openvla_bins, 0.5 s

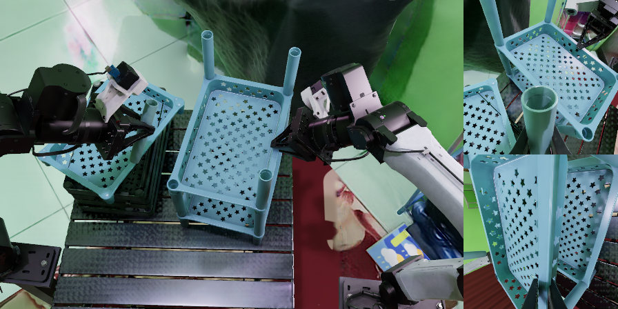R 88 -18 891, -70 16 69, 67 49 56, 11. L -151 -48 830, 72 -2 69, 53 66 -53, 19. Camera 988, 0 -47 -88

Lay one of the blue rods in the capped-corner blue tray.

128 128 128 128 128 128 0 113 123 166 88 68 134 0
